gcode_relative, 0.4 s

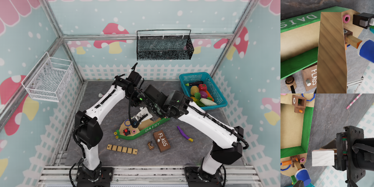R 244 18 323, 53 29 -80, 57 57 58, 48. L 344 23 215, 10 -52 -85, 31 -80 52, 16. Camera -118 47 886, 63 0 -78, 0 -100 0

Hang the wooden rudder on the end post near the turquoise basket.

T1 G91 G1 X0.1 Y0.7 Z0.0 A0.3 B0.1 C0.0 S47.9
T2 G91 G1 X0.2 Y0.1 Z-0.5 A0.1 B-0.1 C0.0 S0.0
